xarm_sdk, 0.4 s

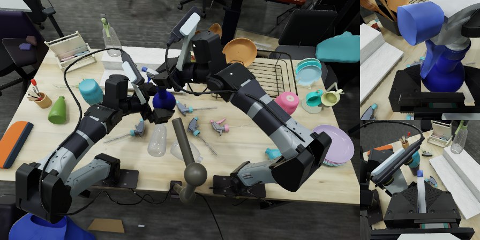R 257 82 352, 32 85 -42, 93 -37 -5, 15. L 254 50 208, 47 -78 -41, -85 -52 2, 84. Camera -186 -20 849, 49 2 -87, 7 -100 1
right.set_servo_cartesian([257.0, 81.6, 352.4, -173.1, -64.8, 62.0])
right.set_gripper_position(136)
left.set_servo_cartesian([253.6, 50.4, 208.1, 176.6, -65.8, -55.4])
left.set_gripper_position(763)

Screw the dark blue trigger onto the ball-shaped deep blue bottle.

right.set_servo_cartesian([255.6, 80.8, 351.4, -172.7, -64.5, 61.6])
right.set_gripper_position(0)
left.set_servo_cartesian([252.1, 49.3, 207.2, 176.7, -65.7, -55.7])
left.set_gripper_position(403)
